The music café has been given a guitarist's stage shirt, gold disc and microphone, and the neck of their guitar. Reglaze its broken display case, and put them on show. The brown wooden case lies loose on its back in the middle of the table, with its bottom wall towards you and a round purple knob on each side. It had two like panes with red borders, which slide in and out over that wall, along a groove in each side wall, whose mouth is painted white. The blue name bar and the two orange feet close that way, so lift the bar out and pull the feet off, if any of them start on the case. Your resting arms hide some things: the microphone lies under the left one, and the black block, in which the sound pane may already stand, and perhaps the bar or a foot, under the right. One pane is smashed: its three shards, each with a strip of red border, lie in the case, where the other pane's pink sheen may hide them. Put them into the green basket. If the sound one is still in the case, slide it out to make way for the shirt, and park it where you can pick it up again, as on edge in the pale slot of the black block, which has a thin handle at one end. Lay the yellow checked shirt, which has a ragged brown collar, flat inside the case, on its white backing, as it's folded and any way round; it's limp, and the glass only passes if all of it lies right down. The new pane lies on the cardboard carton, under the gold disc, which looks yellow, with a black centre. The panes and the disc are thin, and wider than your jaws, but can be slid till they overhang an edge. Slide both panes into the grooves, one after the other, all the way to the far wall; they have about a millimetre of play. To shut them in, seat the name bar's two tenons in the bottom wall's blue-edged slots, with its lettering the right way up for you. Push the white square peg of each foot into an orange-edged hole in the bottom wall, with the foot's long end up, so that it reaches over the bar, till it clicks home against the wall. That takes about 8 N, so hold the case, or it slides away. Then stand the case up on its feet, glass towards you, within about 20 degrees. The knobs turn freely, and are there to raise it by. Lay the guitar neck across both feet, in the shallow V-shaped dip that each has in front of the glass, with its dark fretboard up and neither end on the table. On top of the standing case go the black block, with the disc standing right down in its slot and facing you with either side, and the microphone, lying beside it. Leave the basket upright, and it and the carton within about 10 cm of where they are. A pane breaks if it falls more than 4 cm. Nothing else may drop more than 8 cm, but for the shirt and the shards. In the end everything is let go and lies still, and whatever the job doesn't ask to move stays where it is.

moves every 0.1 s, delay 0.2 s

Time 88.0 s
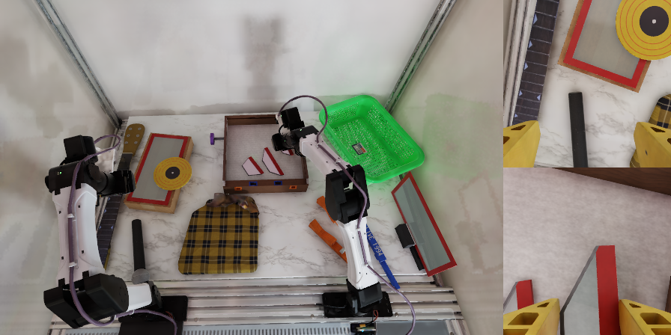C559 R529732418485582555596499528039 L403689348492591540598500520060

R498471504506500502490
R498489503
R500505501
R501513499
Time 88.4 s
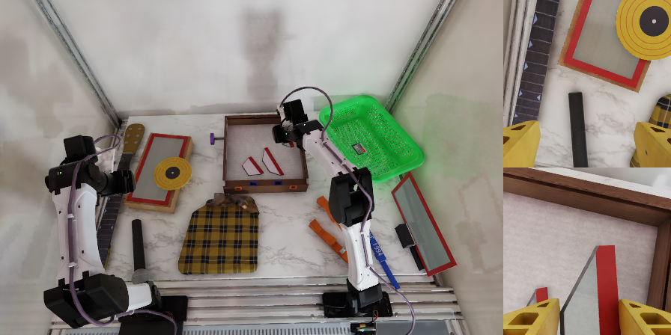C559 R528718420482577562596500528039 L403689348492591540598500520060

R501513499
R500513499
R500513499
R500513499
R501513499
R501512499
R500512499
R500512499
R500511499
R501507499
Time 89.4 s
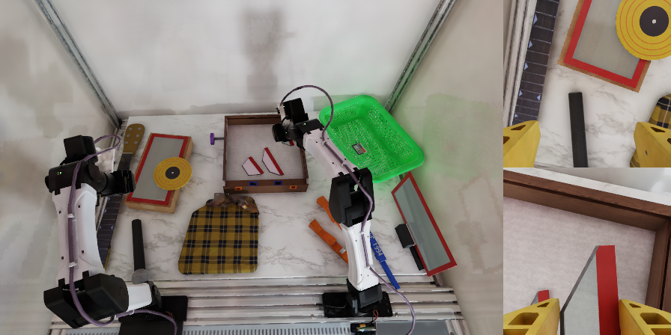C559 R528719420482577561596500528039 L403689348492591540598500520060

R500503499
hold
hold
hold
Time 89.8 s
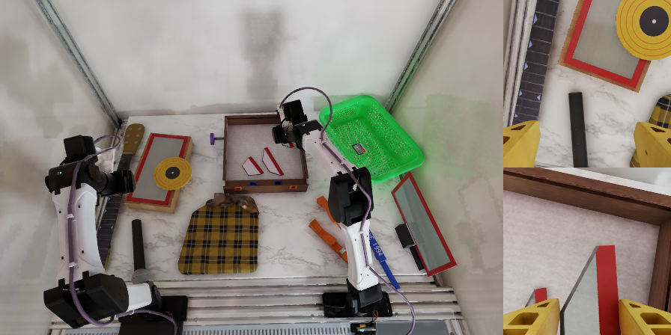C559 R528721420483578560596500528039 L403689348492591540598500520060

R515494499499503499490
R529489498499506499490
R539484496498508498490
R535482497498507498490
R537469496500507499490
R536459495502506499490
R538451495503507499490
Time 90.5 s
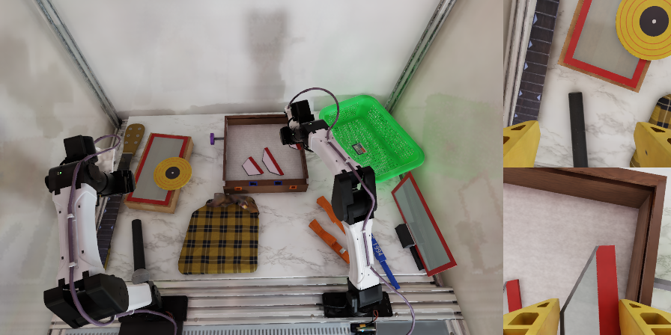C559 R537725419488582556597499522039 L403689348492591540598500520060

R543444495504507500490
R546438495505506500490
R544436496506505500490
R544440497507503500490
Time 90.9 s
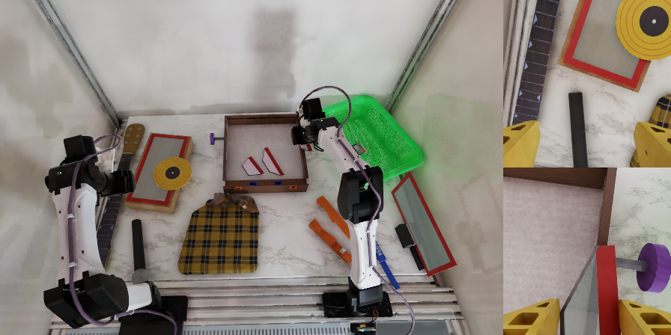C559 R550723417493585552599499514039 L403689348492591540598500520060

R543446498507501500490
R541451498507500501490
R541456501508500501490
R541458503510500501490
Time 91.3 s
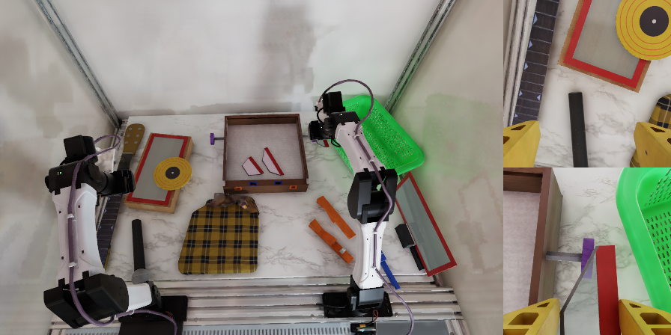C559 R563718417496585552600499509039 L403689348492591540598500520060

R541459506512500501490
R527459505512499501490
R527462506512499500490
R529465506513499500490
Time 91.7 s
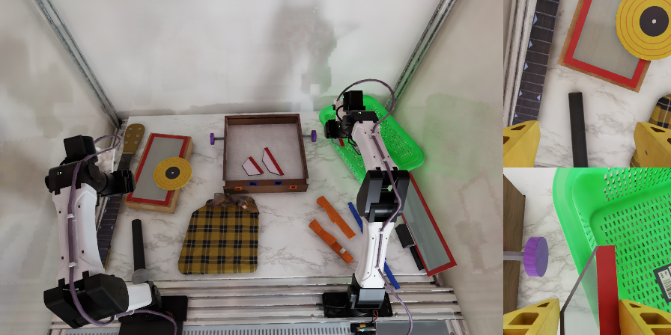C559 R580717418498585552600500504039 L403689348492591540598500520060

R537467507513500500490
R529466507513500500490
R534465507514502499490
R533467507514502499490
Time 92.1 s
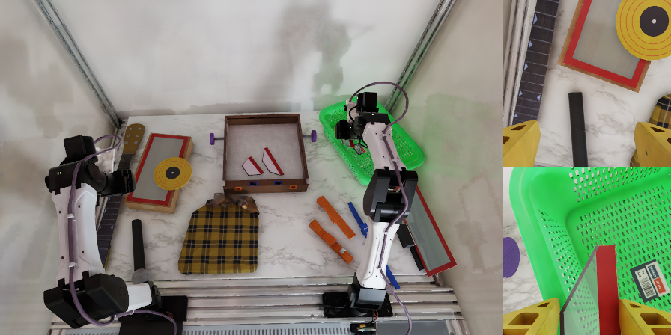C559 R590719418498584554600501502039 L403689348492591540598500520060

R539468505514502498490
R528464507514501498490
R531470507515501497490
R529476507516501497490
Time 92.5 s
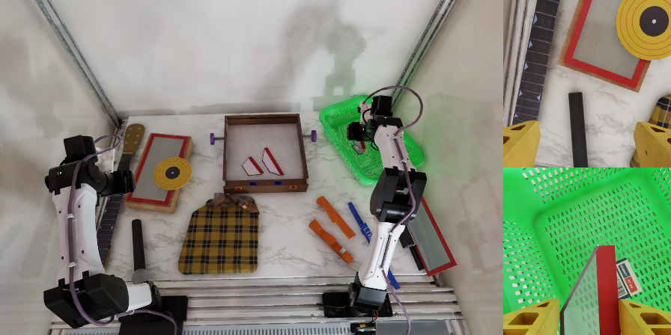C559 R601721417500583556600502497039 L403689348492591540598500520060

R522476507515500497490
R515482508513500497490
R509484510513499496490
R504490510512498497490
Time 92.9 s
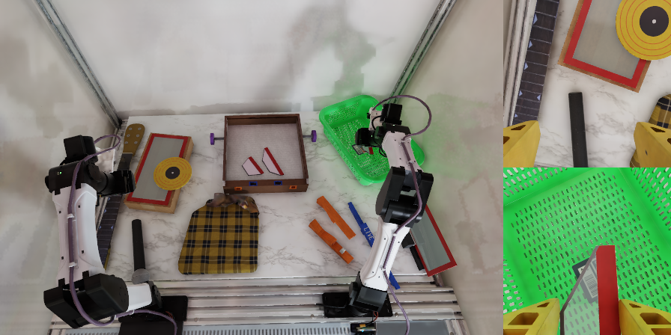C559 R608727416502582557600502494039 L403689348492591540598500520060

R503492508510498497490
R503487510510498497490
R503485510510498497490
R503487509508499498490
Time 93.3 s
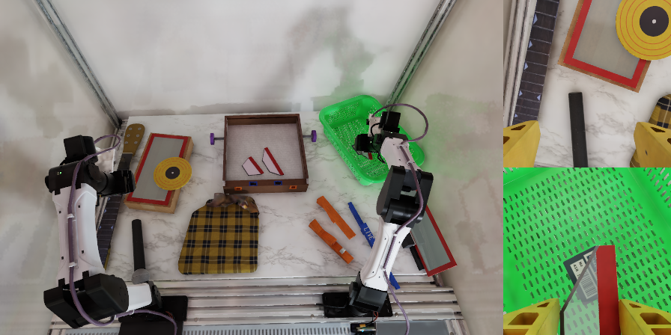C559 R608734415502582558600501494039 L403689348492591540598500520060

R503488508507499498490
R503487509507499498490
R503490508507499498490
R503492507506499499490
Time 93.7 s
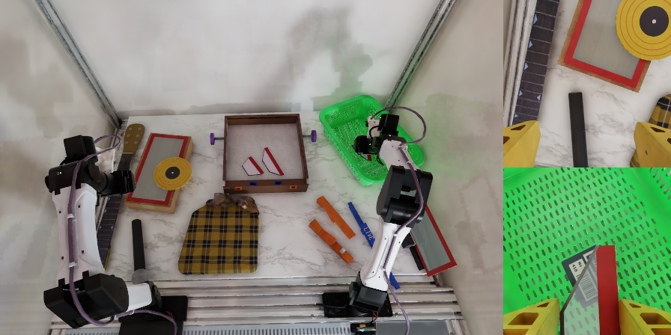C559 R608735415503581559600501494039 L403689348492591540598500520060

R502494506505499499490
R502492507506499499490
R503492507506499499490
R503491507505499499490
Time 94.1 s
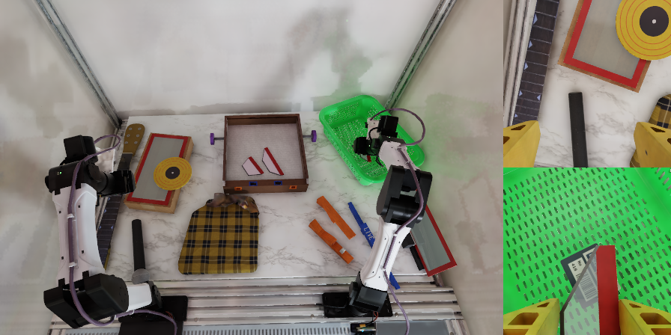C559 R608737415503581559600501494039 L403689348492591540598500520060

R503488508506499499490
R503487509506499499490
R503487509506499499490
R503488508505499499490
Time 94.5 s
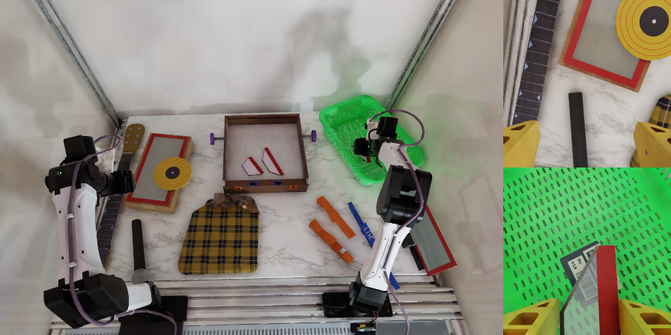C559 R608738414503581559600501494039 L403689348492591540598500520060

R503489507505499499490
R502490505504499499490
R502491504503499499490
R501493502
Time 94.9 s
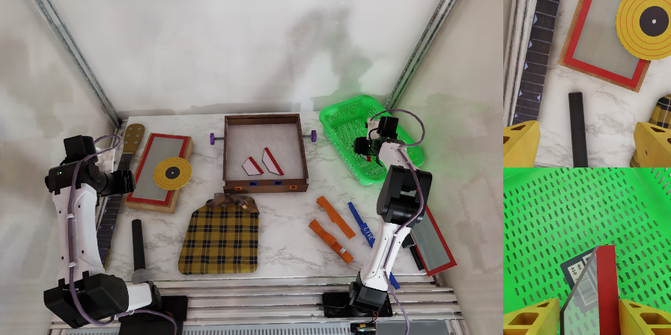C559 R608736416503579561600501495039 L403689348492591540598500520060

R500494501
R500494501
R500494501
R500494501
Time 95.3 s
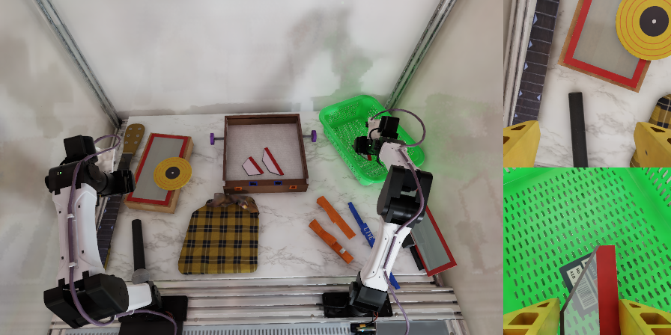C559 R609736416502578562600501495039 L403689348492591540598500520060

R500495501
R500495501
R500495501
R500495501
R500495501
R500495501
R500495501
R500495501
R500495501
R500495501
R500495501
R500496501
R500497500
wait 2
R500502499
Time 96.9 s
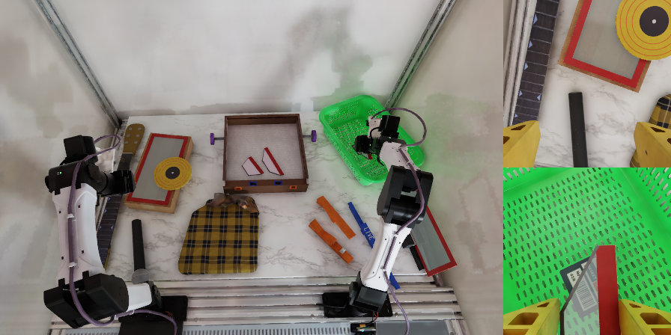C559 R609734417503578563600500495039 L403689348492591540598500520060

R500502499
R500502499499500500523
R500502499499500500523
R500502499499500500516
R499503499
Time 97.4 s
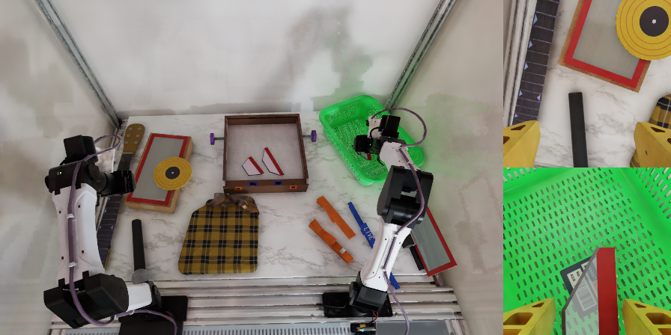C559 R609734417503577563600500495053 L403689348492591540598500520060

R499503499
R500503499
R499506496497500501500
R498508493496500501500
R497496490494500502500
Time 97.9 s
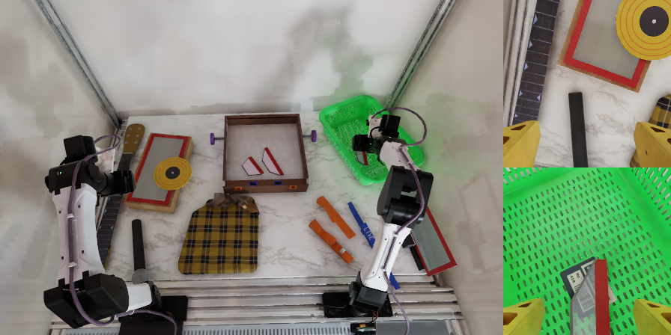C559 R609734417503577563600500495061 L403689348492591540598500520060

R496482487493500502500
R498463490494501501500
R499448492496501500500
R493448493497501498500
